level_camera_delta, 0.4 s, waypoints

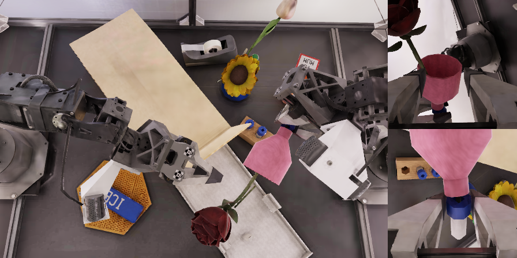R 157 443 155, -35 93 10, -80 -35 49, 21. L 25 440 69, 84 46 -30, -35 87 35, 36. Camera 773, 1 95 30, 100 -1 0

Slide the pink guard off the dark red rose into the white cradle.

R494502500507499494479 L513495493500501497501
